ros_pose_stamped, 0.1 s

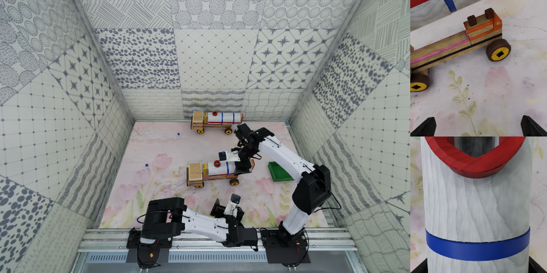R 286 -90 163, -5 33 -94, 100 9 -2, 76. L 128 -45 92, 84 -8 -53, -22 -95 -21, 86. Camera -112 59 894, 63 -1 -78, -1 -100 0
right_pose: {position: {x: 0.2864, y: -0.0903, z: 0.1628}, orientation: {x: -0.667, y: -0.725, z: -0.107, w: 0.131}}
right_gripper: {position: 0.0757}
left_pose: {position: {x: 0.1282, y: -0.0452, z: 0.0924}, orientation: {x: -0.861, y: 0.152, z: -0.483, w: 0.039}}
left_gripper: {position: 0.0863}

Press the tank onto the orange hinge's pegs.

right_pose: {position: {x: 0.2883, y: -0.0924, z: 0.1487}, orientation: {x: -0.674, y: -0.719, z: -0.112, w: 0.130}}
right_gripper: {position: 0.0343}
left_pose: {position: {x: 0.1282, y: -0.0452, z: 0.0926}, orientation: {x: -0.861, y: 0.152, z: -0.483, w: 0.039}}
left_gripper: {position: 0.0874}
